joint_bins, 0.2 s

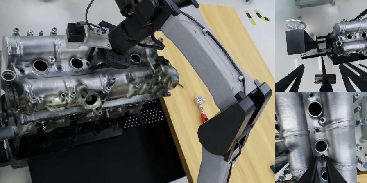R joints 25 121 124 -80 -17 -64, 386 8 199, 7 36 -93, 100 0 7, 22. L joints 13 77 97 -85 8 12, 270 274 307, 44 -2 -90, 0 -100 2, 92. Camera 1 214 740, 44 -44 -78, -22 -90 38

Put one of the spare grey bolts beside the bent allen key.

128 129 129 127 128 128 62 128 128 128 128 128 128 255
